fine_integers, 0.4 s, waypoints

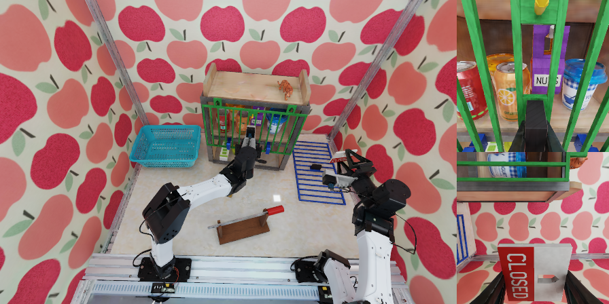R 307 -342 341, 98 19 1, -2 1 100, 61. L 445 -22 297, 99 -14 0, -14 -99 0, 17. Camera -94 55 867, 62 1 -78, 2 -100 0
30652,-34161,34084,10962,13392,13481,6096,44474,-2206,29692,21530,-1471,21458,1686

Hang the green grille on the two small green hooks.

30650,-34159,34119,10866,13384,13515,2041,45282,-2208,29365,21315,-1339,21598,0
